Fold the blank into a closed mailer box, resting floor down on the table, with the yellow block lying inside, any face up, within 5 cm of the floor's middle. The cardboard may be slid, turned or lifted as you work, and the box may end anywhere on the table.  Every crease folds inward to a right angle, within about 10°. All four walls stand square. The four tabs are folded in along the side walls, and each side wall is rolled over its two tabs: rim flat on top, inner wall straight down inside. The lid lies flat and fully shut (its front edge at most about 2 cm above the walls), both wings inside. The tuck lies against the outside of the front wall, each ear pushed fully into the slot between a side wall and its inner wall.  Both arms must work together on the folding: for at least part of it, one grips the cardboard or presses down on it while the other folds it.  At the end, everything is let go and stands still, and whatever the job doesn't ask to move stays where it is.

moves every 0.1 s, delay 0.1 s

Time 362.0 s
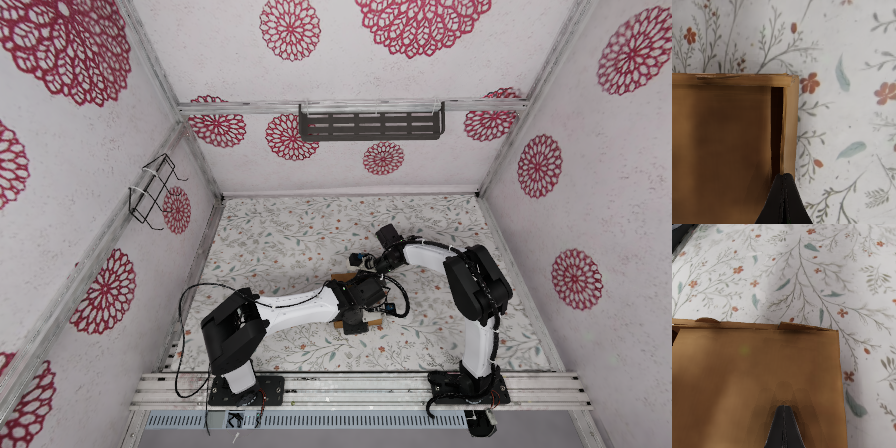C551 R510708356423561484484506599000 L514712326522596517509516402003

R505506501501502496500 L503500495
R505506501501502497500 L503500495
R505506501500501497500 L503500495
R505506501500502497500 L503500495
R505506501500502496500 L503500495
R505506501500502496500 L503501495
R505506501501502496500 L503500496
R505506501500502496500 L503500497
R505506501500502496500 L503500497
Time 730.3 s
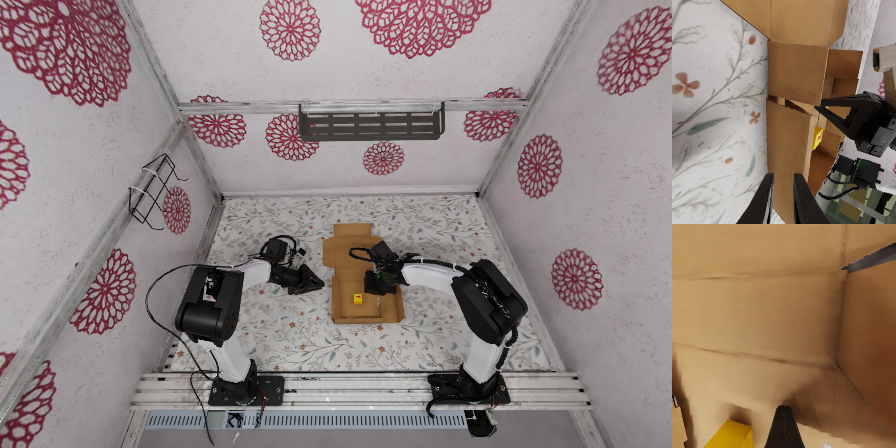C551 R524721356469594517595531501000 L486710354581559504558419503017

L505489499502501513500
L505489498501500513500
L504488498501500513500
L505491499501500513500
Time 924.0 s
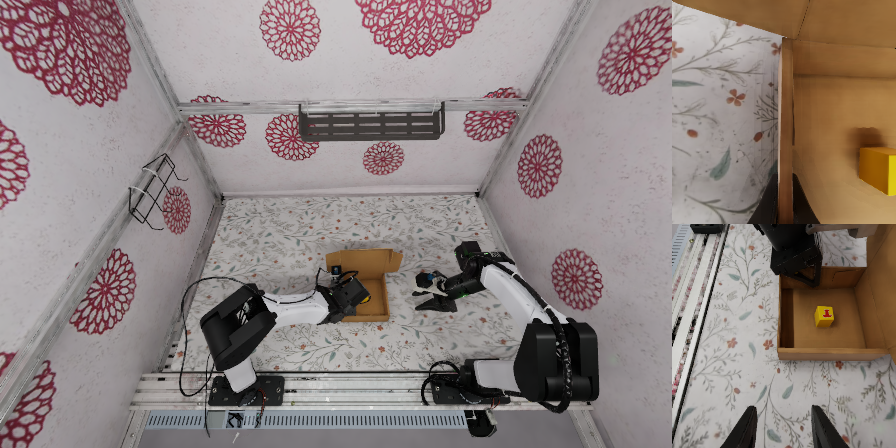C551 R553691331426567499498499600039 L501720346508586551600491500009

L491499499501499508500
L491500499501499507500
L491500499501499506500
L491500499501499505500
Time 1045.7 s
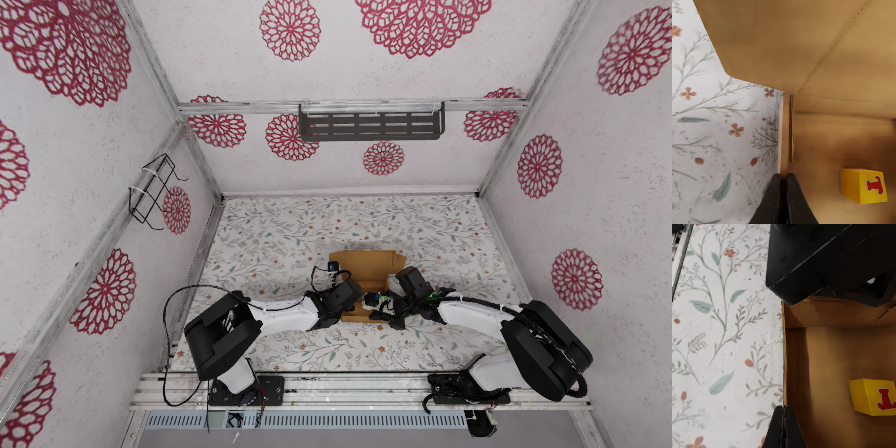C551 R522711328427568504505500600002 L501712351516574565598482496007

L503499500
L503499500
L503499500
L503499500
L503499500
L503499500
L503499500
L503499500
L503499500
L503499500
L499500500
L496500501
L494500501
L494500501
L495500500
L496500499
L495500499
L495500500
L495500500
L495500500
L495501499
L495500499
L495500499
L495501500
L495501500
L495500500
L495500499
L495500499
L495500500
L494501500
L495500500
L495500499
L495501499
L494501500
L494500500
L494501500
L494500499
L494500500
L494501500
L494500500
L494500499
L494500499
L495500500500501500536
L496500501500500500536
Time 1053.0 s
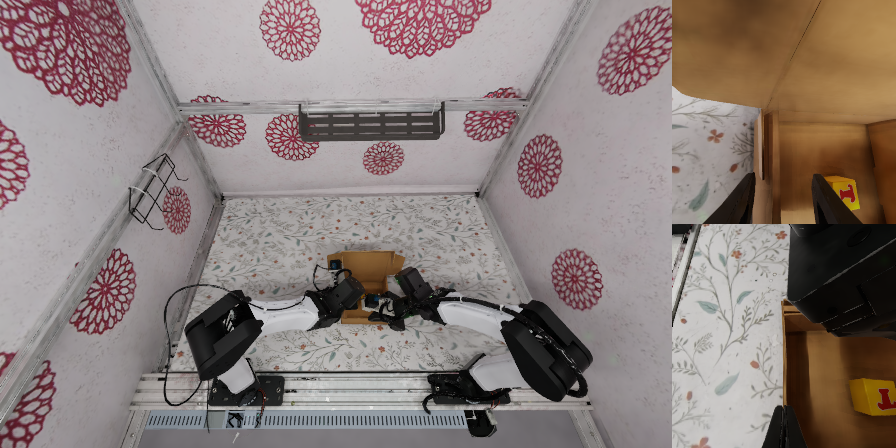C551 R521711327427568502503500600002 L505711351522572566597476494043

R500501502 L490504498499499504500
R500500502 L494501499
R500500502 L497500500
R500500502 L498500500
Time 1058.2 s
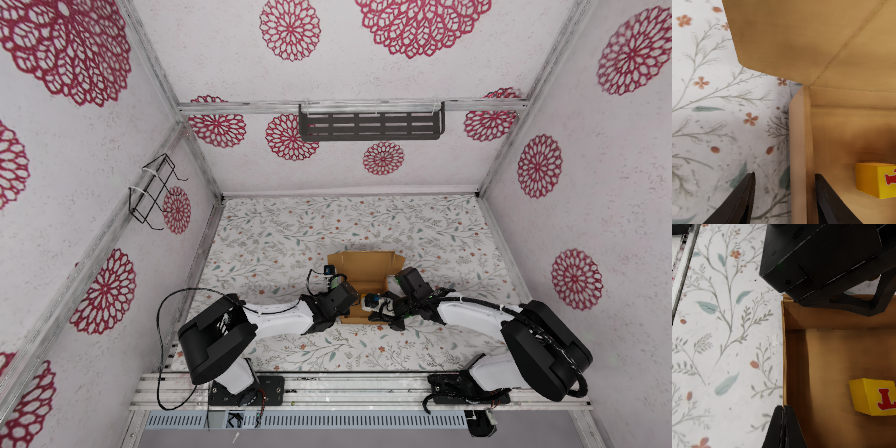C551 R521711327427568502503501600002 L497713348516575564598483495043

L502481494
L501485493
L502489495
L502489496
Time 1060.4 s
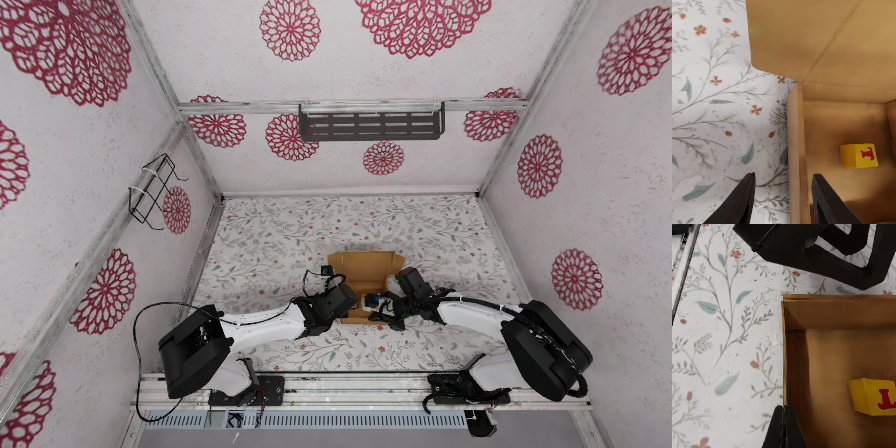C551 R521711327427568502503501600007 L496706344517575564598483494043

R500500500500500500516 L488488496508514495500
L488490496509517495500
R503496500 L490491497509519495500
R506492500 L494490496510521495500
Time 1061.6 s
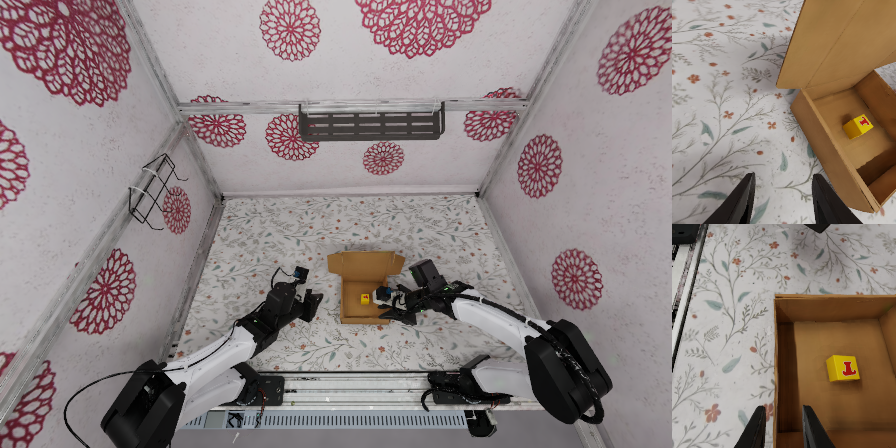C551 R529702329426567505505498600027 L481702345553556564584476451043

R540477493 L509488499511522493500
R540483496498497503513 L507489500511521494500
R539489500498495507513 L505492499510521494500
R534494502497494509507 L506492498509520495500
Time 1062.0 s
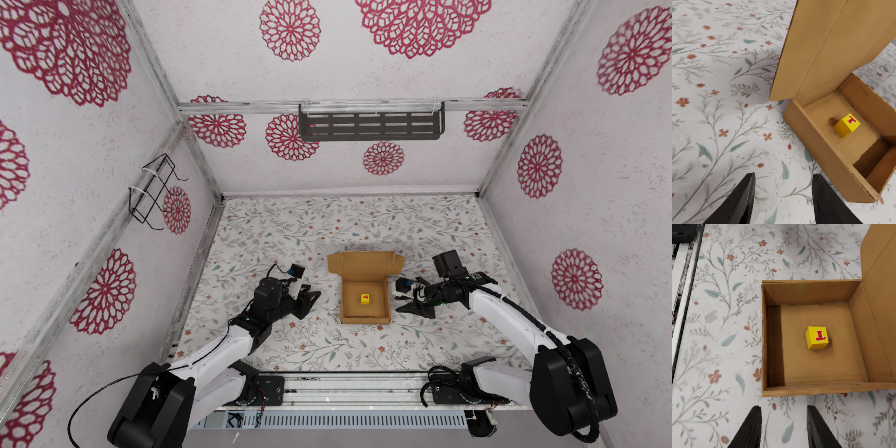C551 R542696332426566509509497600036 L480700347565548559574476437043

R532494503497493511500 L505492498510520494500
R530491504499493513500 L505491498510520494500
R528489504500493513500 L503491499510519494500
R515490508501496516500 L506490503511521494500
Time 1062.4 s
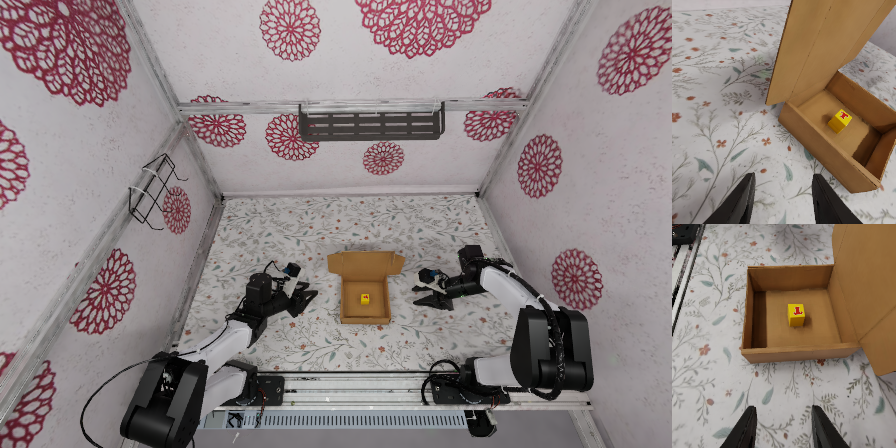C551 R556696338420559509509498600039 L479701348574543552565477427043

R502491512501498519500 L509488508513523493500
R495492517501502522500 L510485514515524492500
R494492523501505523500 L510481517517524492500
R496492529502507523500 L510480516518524491500
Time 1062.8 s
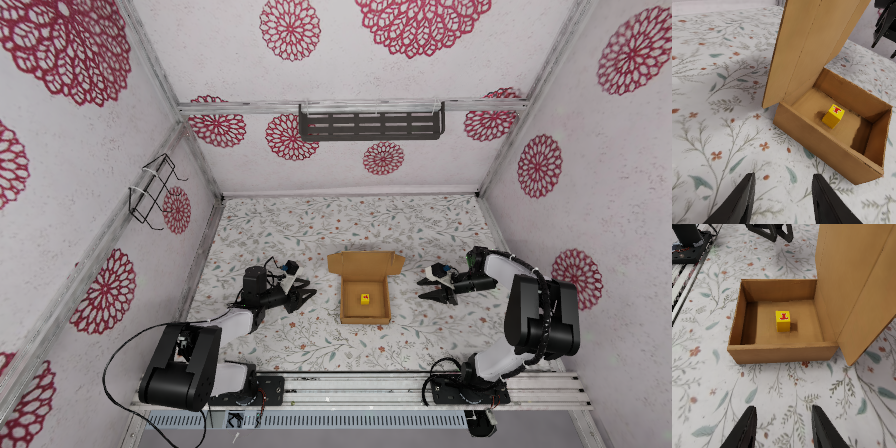C551 R559697344411545509509498600039 L479702351583538542552478417043

R497491533503508523500 L509482515517525491500
R498492534503508522500 L507486512515524492500
R498492531502507520500 L506488509513522492500
R499492526501506517500 L505492504510519493500
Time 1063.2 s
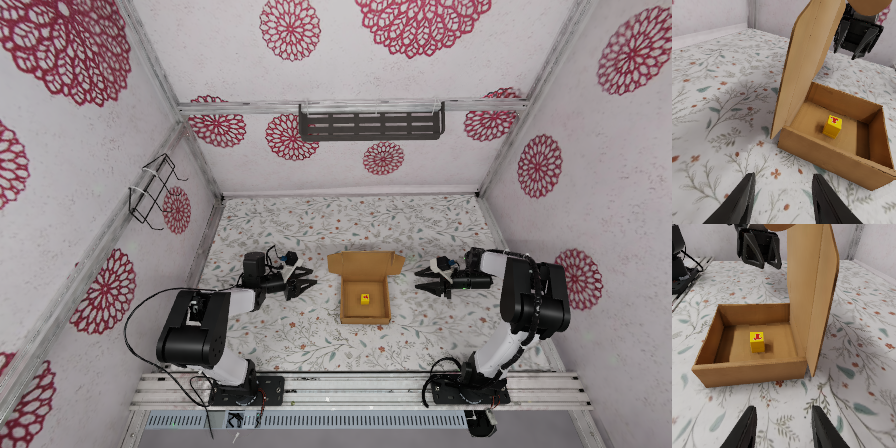C551 R558697353405526517517496599039 L480698358591528530534487407043

R499491517500504512500 L505495502508518493500
R499492510498503508500 L504497502506517493500
R499494503496501506500 L503497503505516494500
R499497499495501504500 L502498499503513494500
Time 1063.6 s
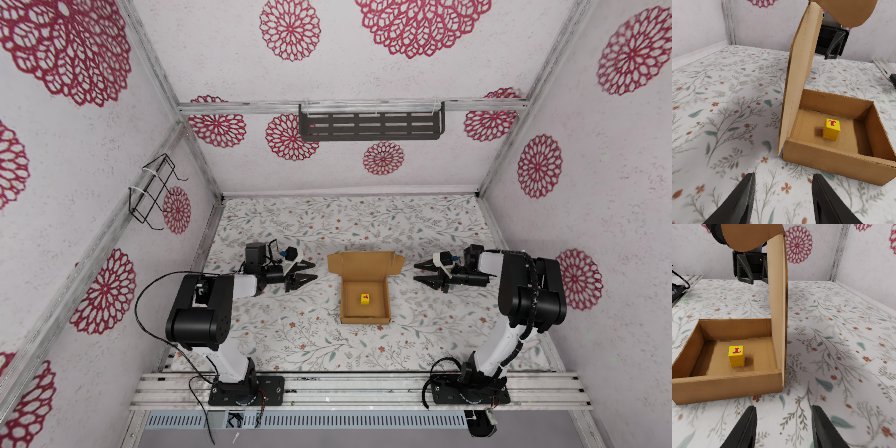C551 R558696359404516522521493598039 L481697362596522519520496402043

R498498497494500503500 L501499498502512494500
R498499497494500503500 L501500497501512494500
R498499497494500503500 L501500501501512494500
R498499497494500503500 L501499501501512493500
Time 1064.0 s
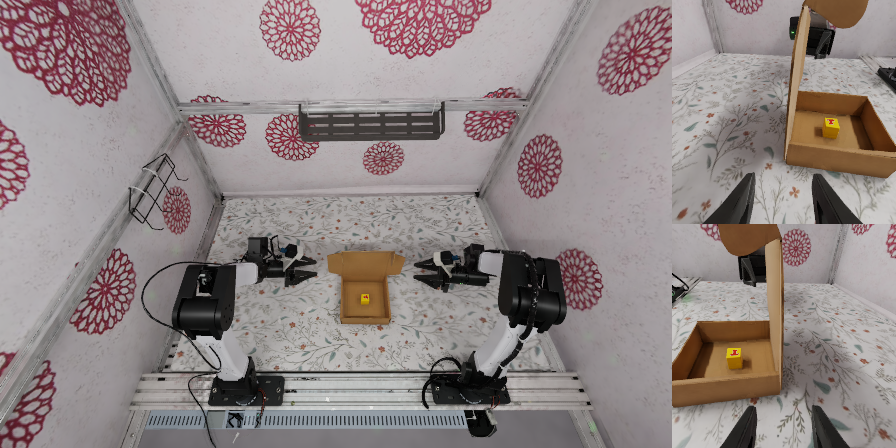C551 R558695359404515522521492597039 L481696364597521511511501401043

R498499497494500503500 L500500496499509493500
R498500497494500502500 L500500492497507494500
R498500497494500502500 L500500489496504494500
R499500497494500502500 L500498493496503494500
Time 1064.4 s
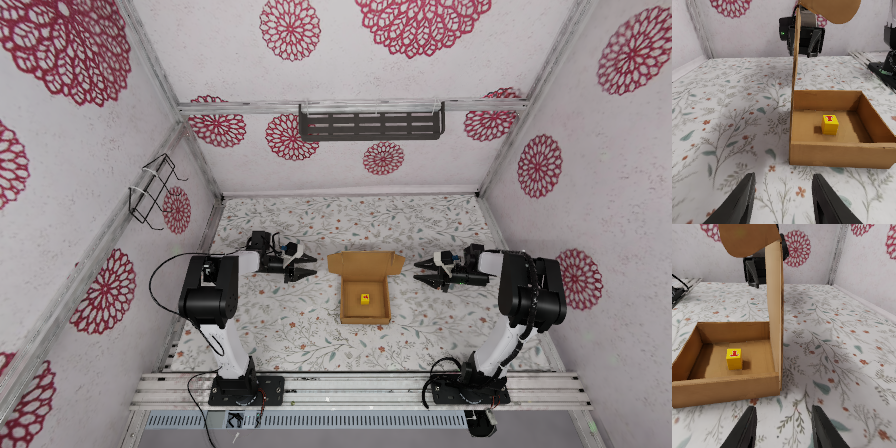C551 R558695359404514522521492597039 L481697365598520504503504400043

R498500496493500502500 L500498496496502494500
R498500496493500502500 L500498496496502494500
R498500496493500502500 L500498496496502494500
R498500496493500502500 L500498497496502494500
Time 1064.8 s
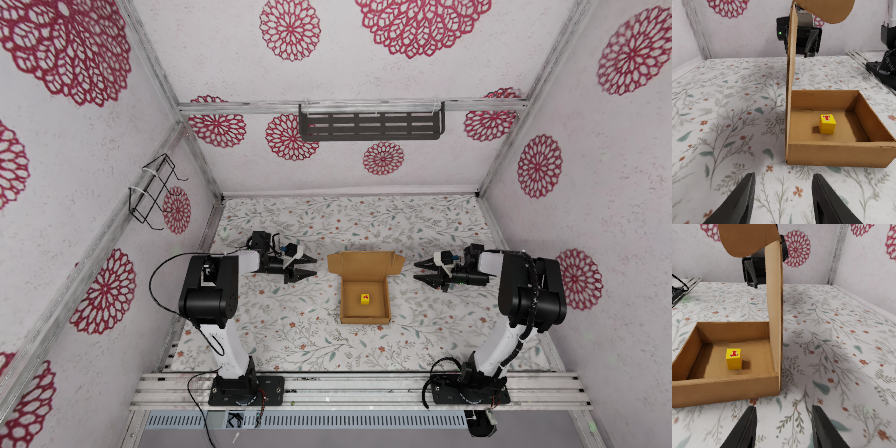C551 R558695359404514522521492597039 L481697364598520504503504400043

R498500496493500502500 L500498497496502494500
R498500496493500502500 L500498497496502494500
R498500496493500502500 L500498498496502494500
R498500496493500502500 L500497498496502494500
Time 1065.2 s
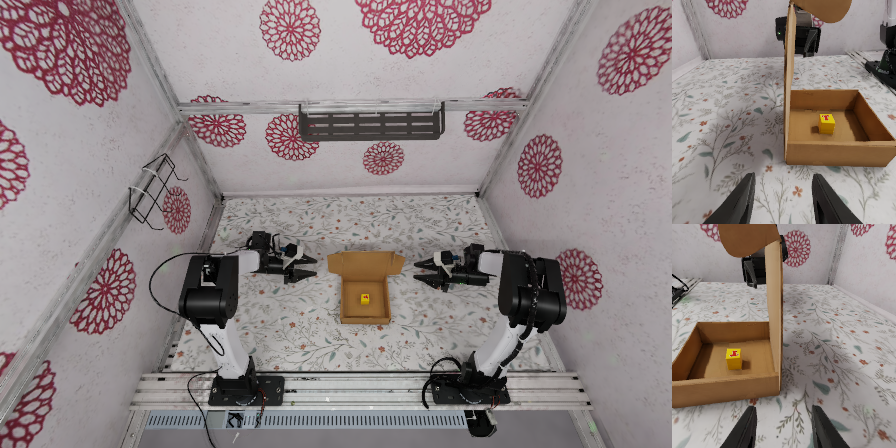C551 R558695359404514522521492597039 L481697364598520503502505400043

R499500496494500502500 L500497499496502494500
R499500497495500502500 L500497499496501494500
R499500498497500502500 L500497499496501494500
L500498499495501494500
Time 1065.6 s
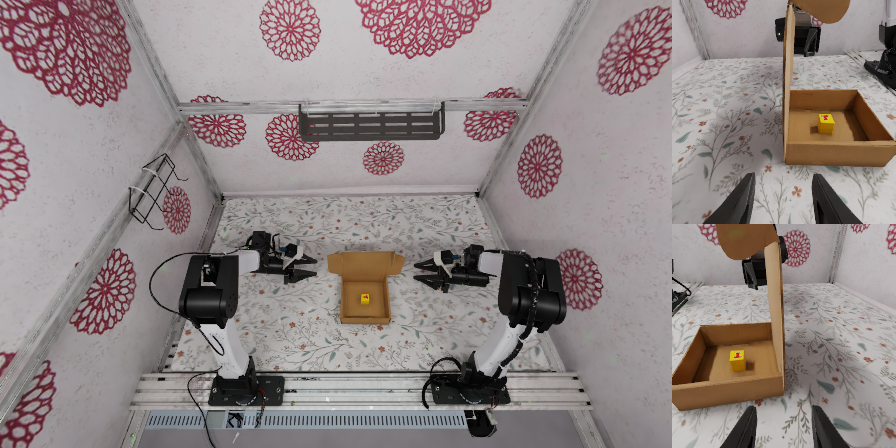C551 R558695359403514522522497598039 L481697364598520503502505400043

L500498498495502494500
L500498497495502494500
L500498498495501494500
L500498498496501494500
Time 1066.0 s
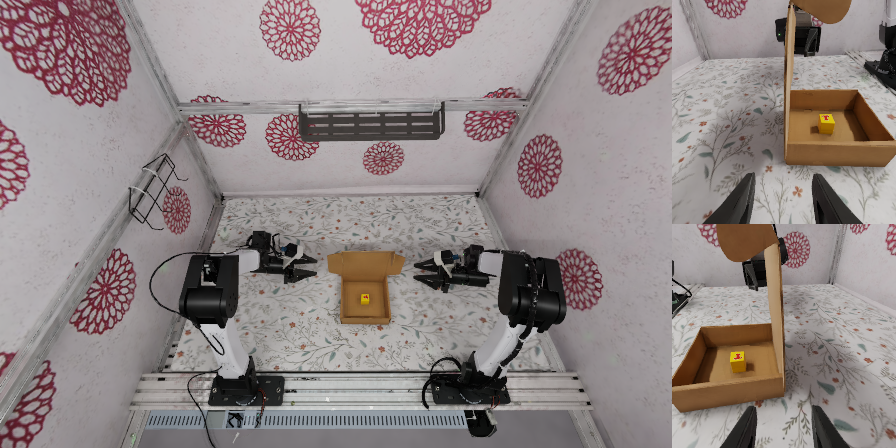C551 R558695359403514522522497598039 L481697364598520503502505400043

L500498498496501494500
L500498497495501494500
L500499496495501494500
L500499496495502494500
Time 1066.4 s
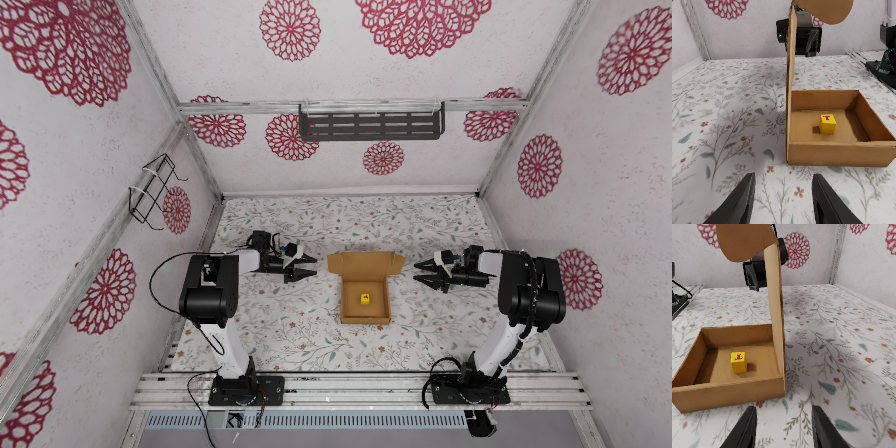C551 R558695358403513522522498598039 L481697365598520503502505400043

L500499495495502494500
L500499496495502494500
L500498497495501494500
L500498497495501494500
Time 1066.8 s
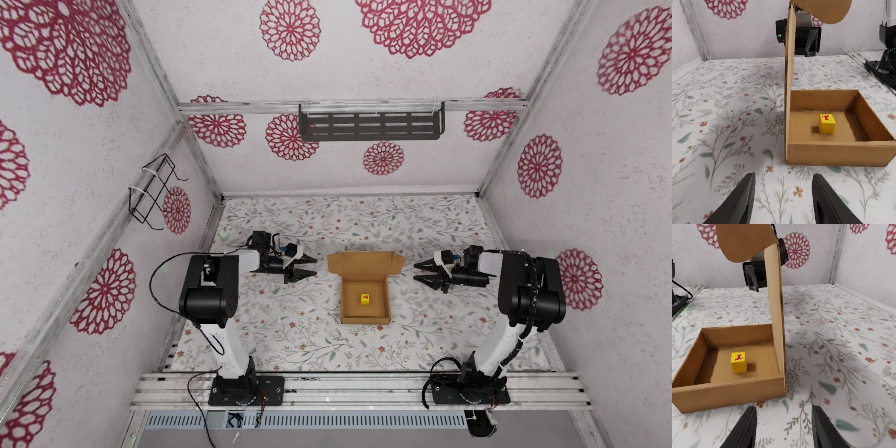C551 R558695358403513522522498598039 L481697364598520503502505400043

L500498497495501494500
L500498497495501494500
L500499496495502494500
L500499496495502494500
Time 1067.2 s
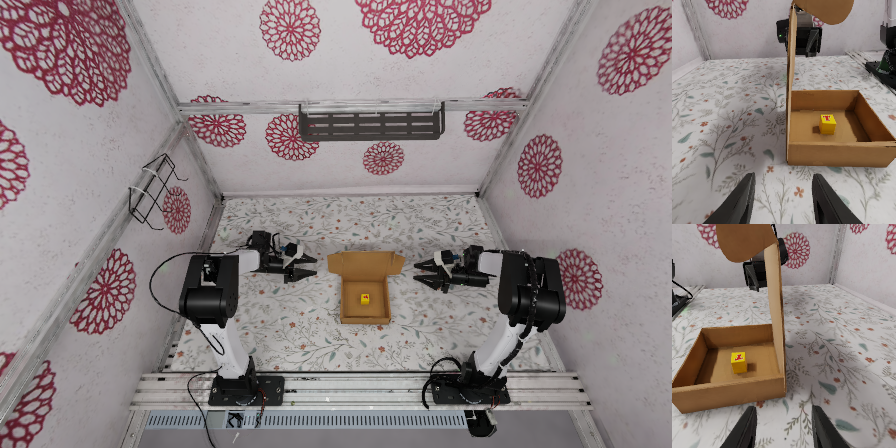C551 R558695358403513522522498598039 L481697365598520503502505400043

L500499496495502494500
L500498497495501494500
L500498498496501494500
L500498498495501494500
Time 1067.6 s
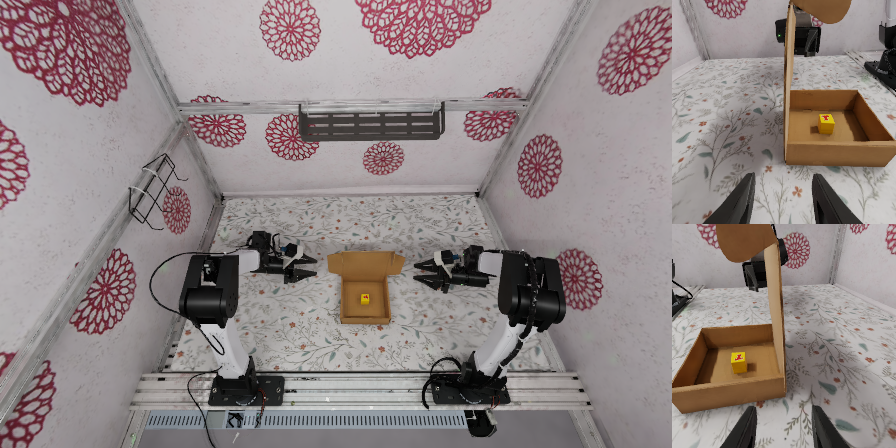C551 R558695358403513522522498598039 L481697364598520503502505400043

L500498497495501494500
L500498497495501494500
L500498497495501494500
L500499496495502494500
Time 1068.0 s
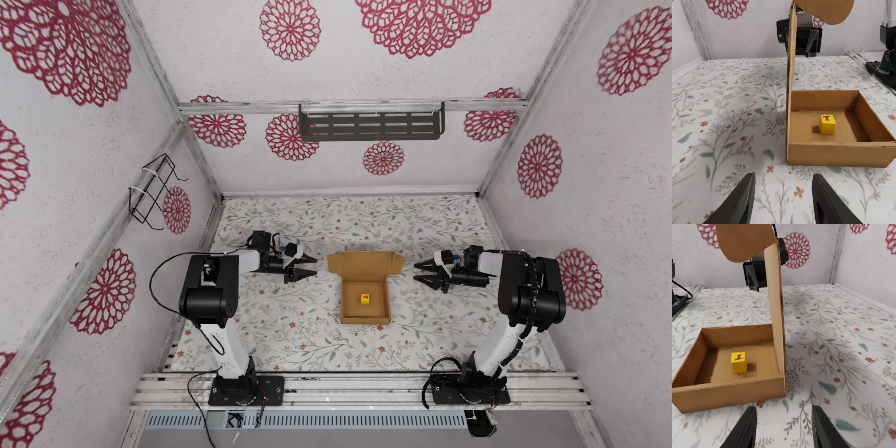C551 R558695358403513522522498598039 L481697365598520503502505400043

L500499496495502494500
L500499496495502494500
L500498497496501494500
L500498497496501494500
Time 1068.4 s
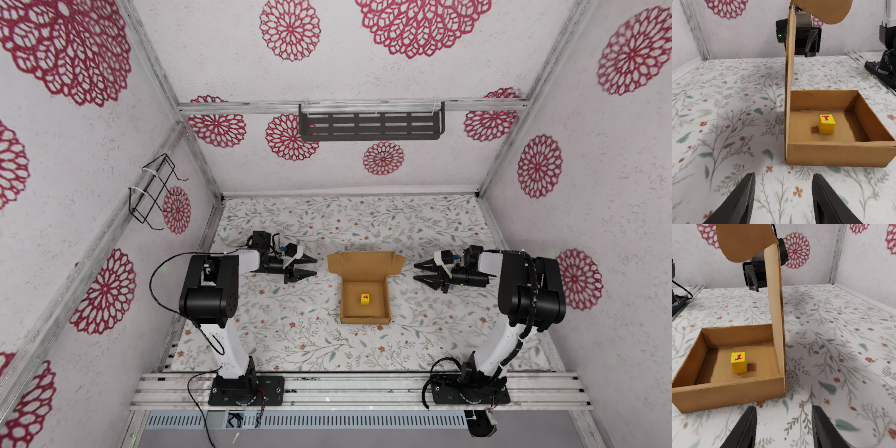C551 R558695358403513522522498598039 L481697364598520503502505400043

L500498497496501494500
L500499496495502494500
L500499495495502494500
L500499496495502494500
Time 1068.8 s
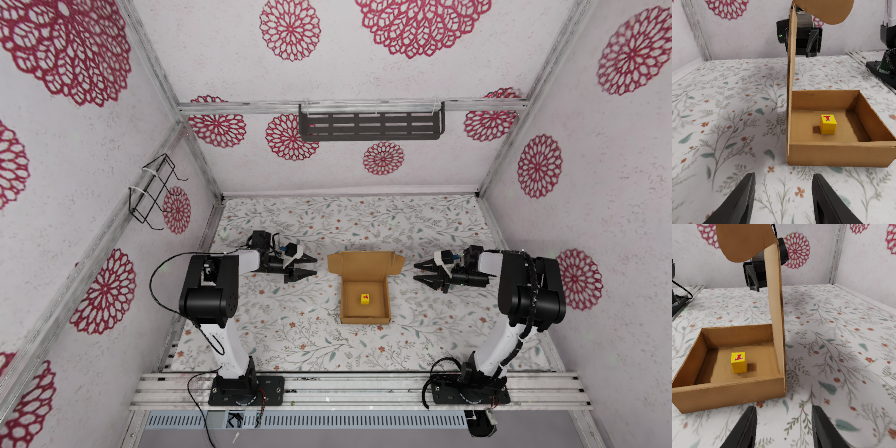C551 R558695358403513522522498598039 L482697365598520503502506400043

L500498497495501494500
L500498497495501494500
L500498497495501494500
L500499496495501494500
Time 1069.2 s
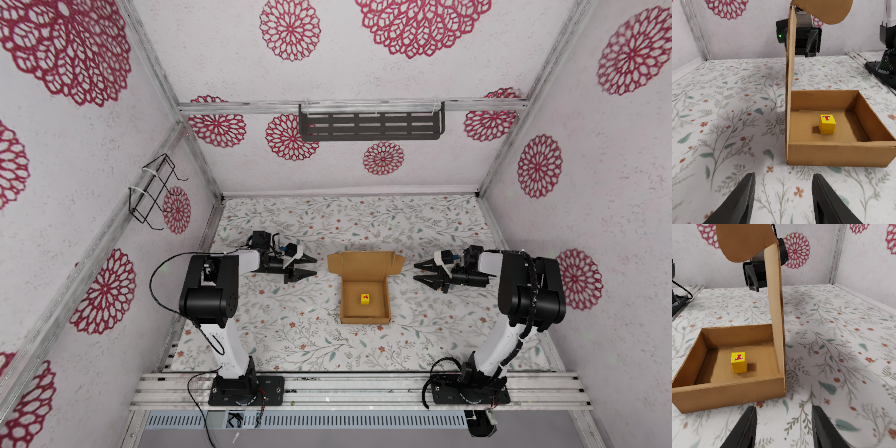C551 R558695358403513522522498598039 L482697365598520503502505400043

L500499496495502494500
L500499496495502494500
L500499496495502494500
L500498497495501494500
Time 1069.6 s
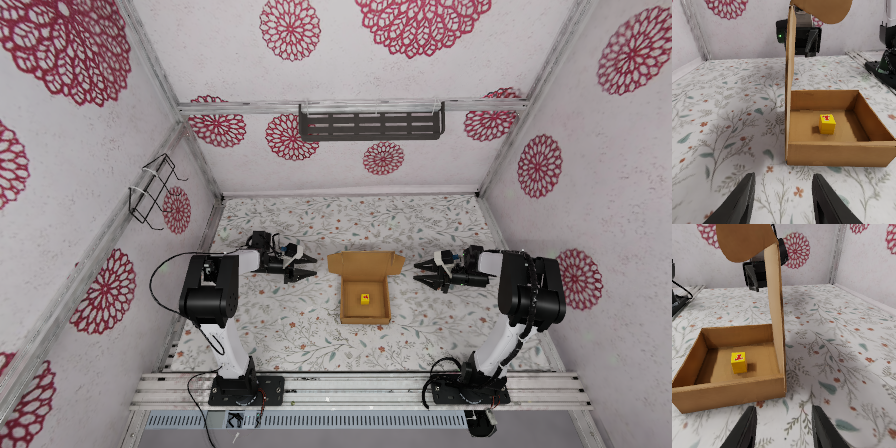C551 R558695358403513522522498598039 L482697364598520503502505400043

L500498498495501494500
L500498497495501494500
L500498497495501494500
L500498496495502494500
